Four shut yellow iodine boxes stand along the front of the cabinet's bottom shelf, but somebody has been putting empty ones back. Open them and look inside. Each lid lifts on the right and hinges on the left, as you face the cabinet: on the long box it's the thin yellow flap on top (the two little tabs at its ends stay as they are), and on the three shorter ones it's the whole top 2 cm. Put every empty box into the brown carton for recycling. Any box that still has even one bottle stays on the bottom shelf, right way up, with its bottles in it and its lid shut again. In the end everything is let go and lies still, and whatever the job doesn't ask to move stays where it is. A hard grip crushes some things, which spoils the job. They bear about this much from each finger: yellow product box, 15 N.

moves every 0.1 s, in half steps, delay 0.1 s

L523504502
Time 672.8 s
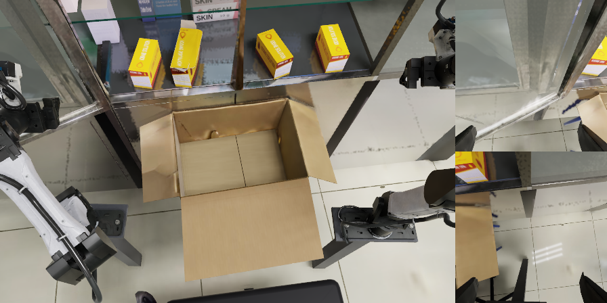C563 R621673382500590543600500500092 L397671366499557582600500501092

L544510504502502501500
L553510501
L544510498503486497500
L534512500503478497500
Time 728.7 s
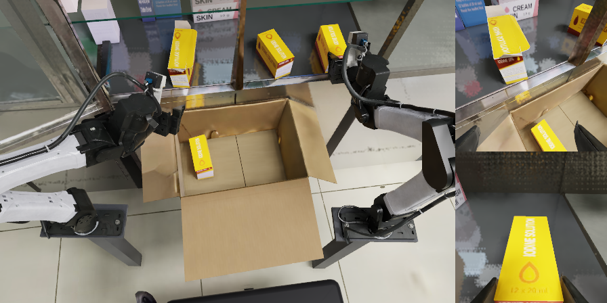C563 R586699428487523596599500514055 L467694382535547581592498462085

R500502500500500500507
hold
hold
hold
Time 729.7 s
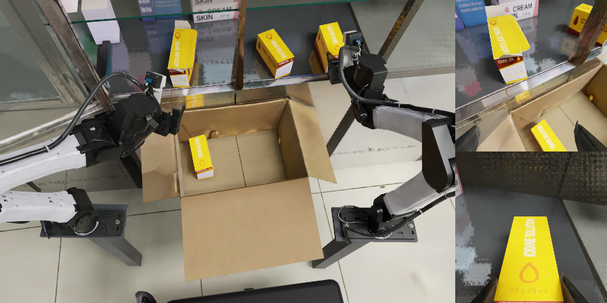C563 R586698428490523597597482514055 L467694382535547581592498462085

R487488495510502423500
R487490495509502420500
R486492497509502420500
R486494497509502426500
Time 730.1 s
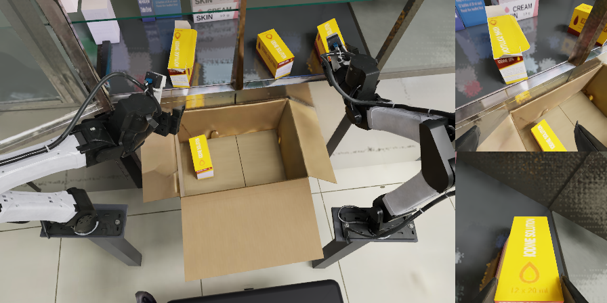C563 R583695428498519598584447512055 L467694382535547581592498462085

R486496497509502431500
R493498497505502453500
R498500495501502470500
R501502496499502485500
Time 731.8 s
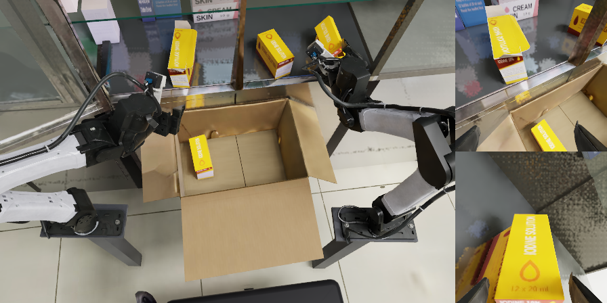C563 R581694428505515599560421509081 L467694382535547581592498462085

R496498499
R496498499
R496498499
R496498499
R494496500
R500494496497498520500
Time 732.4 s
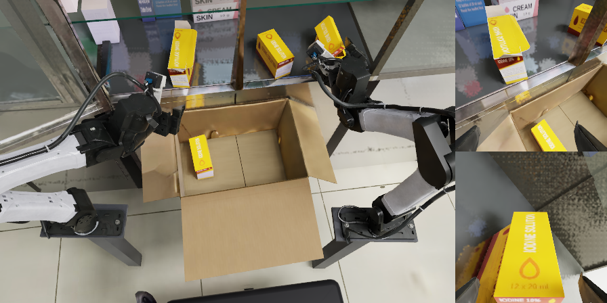C563 R582695427505515599560420509090 L467694382535547581592498462085

R505490493489498539500
R510482491487500557500
R510468495489502569500
R515460501491506574500
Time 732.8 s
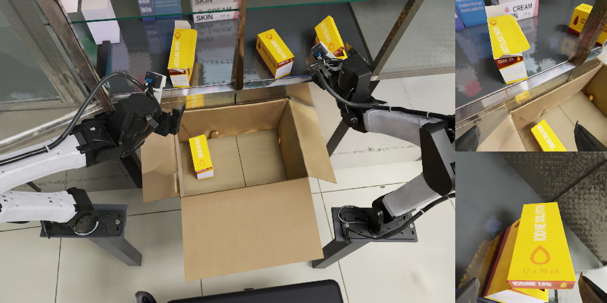C563 R582698424502526597571432517090 L467694382535547581592498462085

R511454504492506576500
R510458506491504578500
R510462508490504577500
R507466509490504577500
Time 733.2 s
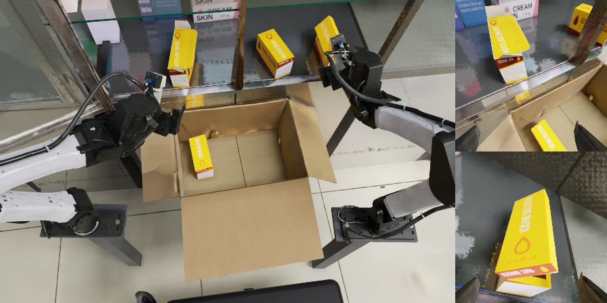C563 R585697423495535594590462519090 L467694382535547581592498462085

R505468508490504577500
R505470508488502577500
R507470509486502576500
R503468510488502570500
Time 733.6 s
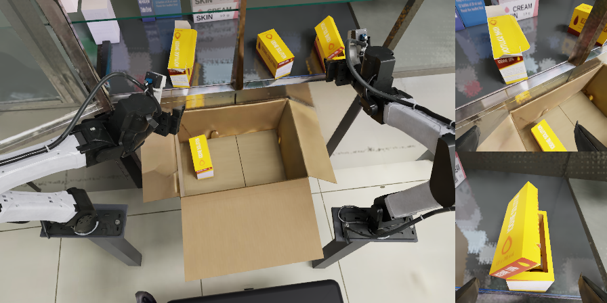C563 R587698423485540590599498517090 L467694382535547581592498462085

R501468509490502565500
R499470508495500545500
R499472508498500527500
R501472509501498513500
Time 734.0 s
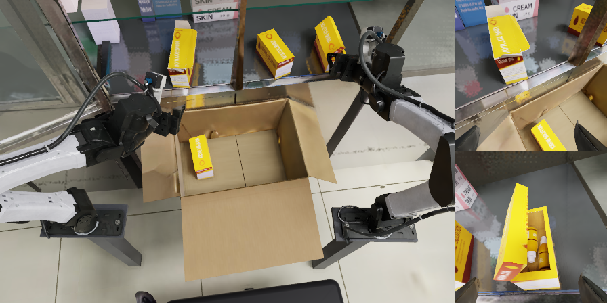C563 R587698423476541588595527514090 L467694382535547581592498462085

R505472510503500508500
R506472511505500504500
R508472512506502502500
R507478509
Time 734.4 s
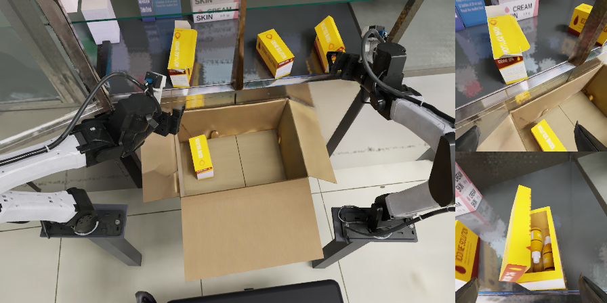C563 R587696423473540588594531514090 L467694382535547581592498462085

R504490506
R501496503
R501498503
hold
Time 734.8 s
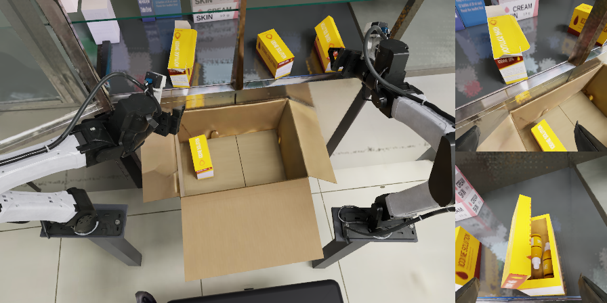C563 R587694424474538588594531514090 L467694382535547581592498462085

hold
hold
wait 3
R507498515495498485485
R512494530489496472485
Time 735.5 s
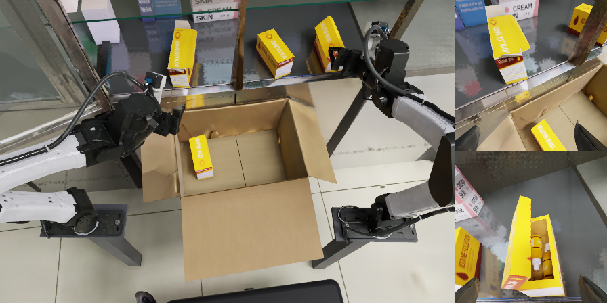C563 R588694424474539588594531514086 L467694382535547581592498462085

R515494540492496460476
R515502538497494452483
R520522525501496453482
R520534514502498456489
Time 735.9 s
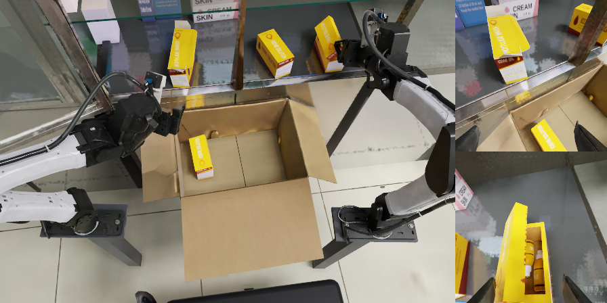C563 R589691429478547585597517515057 L467694382535547581592498462085

R517540506501500468494
R513544505500500478500
R509546499497500486500
R504548495494500489500
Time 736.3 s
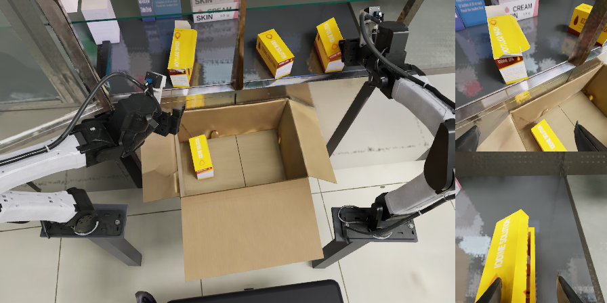C563 R592692431484546587599504516048 L467694382535547581592498462085

R504546495490500492500
R504542495492500493500
R504542495492500493500
R502540494492500493500
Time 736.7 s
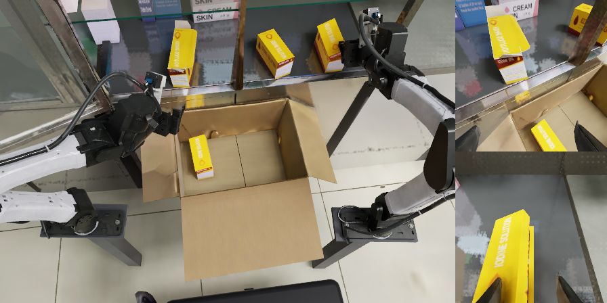C563 R592693431484546587599502516048 L467694382535547581592498462085

R502534494493500495500
R501522496
R499510497
R499510497
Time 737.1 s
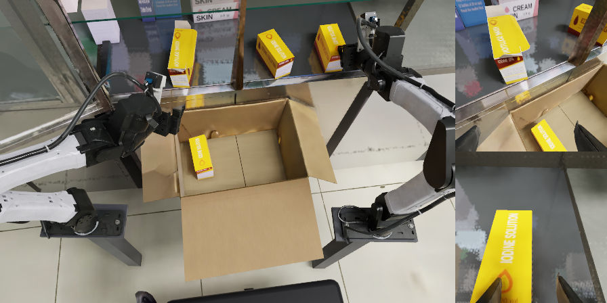C563 R592696431485548586599501516048 L467694382535547581592498462085

R499510497
R499510497
R499508497
R499508497
R499508497
R499508497
R499508497
R499508497
R504494478
R508478456
R513476411498500499515
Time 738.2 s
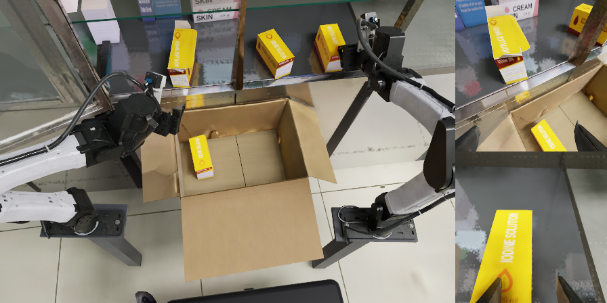C563 R593696430486549586599500516048 L467694382535547581592498462085

R518474381500502500515
R519466377502502501524
R516438391508504501517
R511436421510504502517
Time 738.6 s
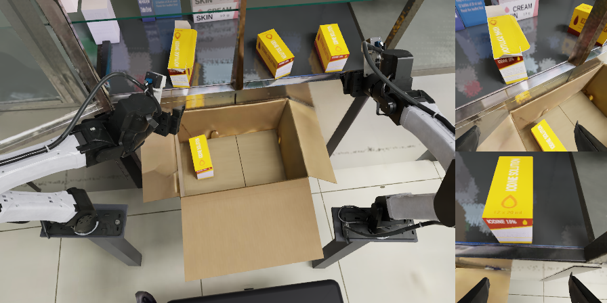C563 R596701408487559580599500516075 L467694382535547581592498462085

R509446443509504504509
R503454475511502504500
R499456491513502505500
R497456501513502505500
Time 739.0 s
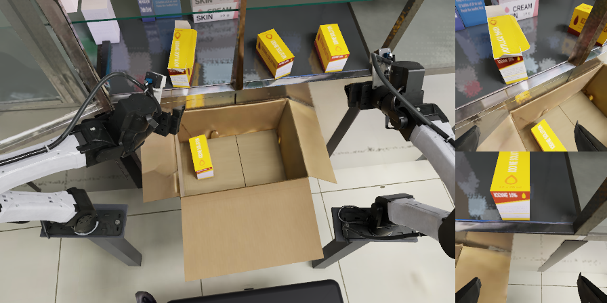C563 R598699398489561579599499514088 L467694382535547581592498462085

R497456503513502505500
R495456502513500505500
R495456502512500507500
R494460504512500507500
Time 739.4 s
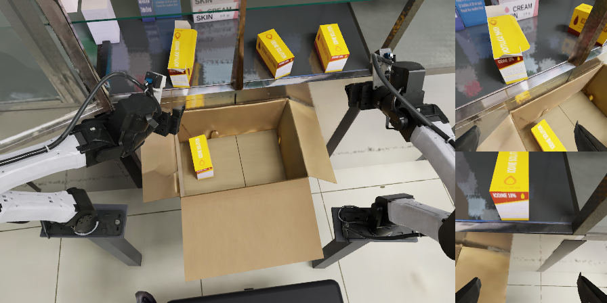C563 R598698398490560580599498514088 L467694382535547581592498462085

R494466504509500505500
R493474506507500505500
R495476507507498503500
R499486504
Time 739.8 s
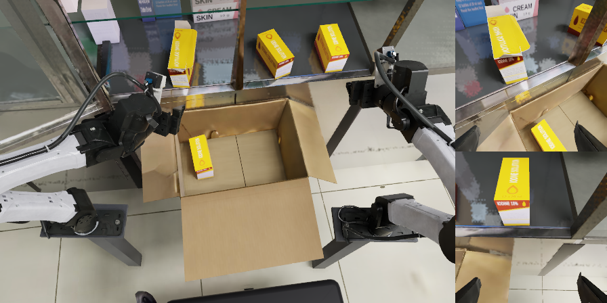C563 R598695398489557581599499513088 L467694382535547581592498462085

R499490504
R501494503
R501496503
hold
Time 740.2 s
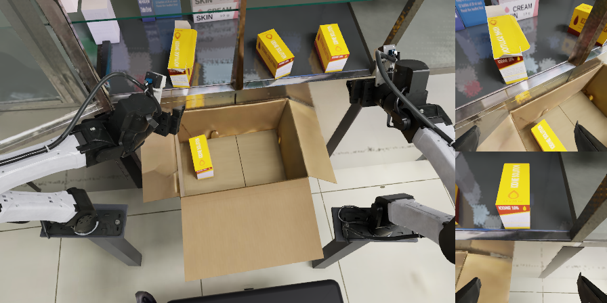C563 R598694399489556582599500514088 L467694382535547581592498462085

hold
hold
hold
hold
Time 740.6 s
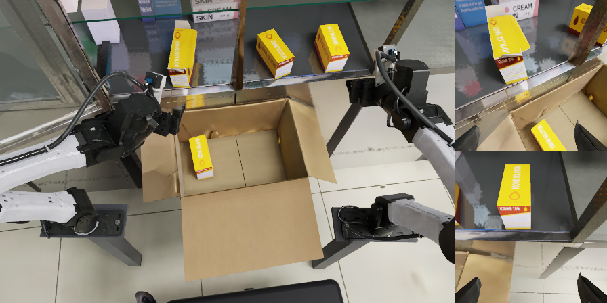C563 R597694399488556582599500514088 L467694382535547581592498462085

hold
hold
hold
hold
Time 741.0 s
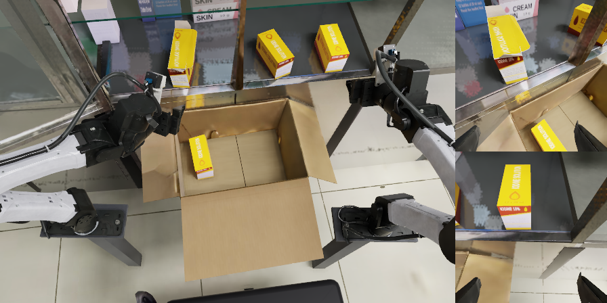C563 R597694399488556582599500514088 L467694382535547581592498462085

hold
hold
hold
hold
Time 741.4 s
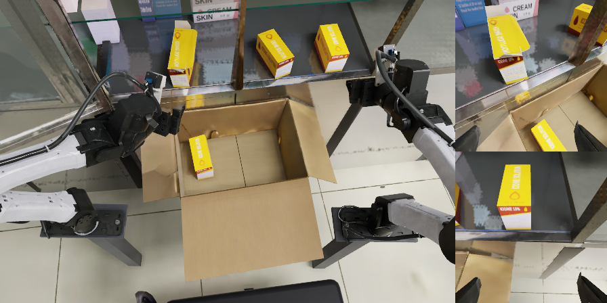C563 R597694399488555582599500514088 L467694382535547581592498462085

done
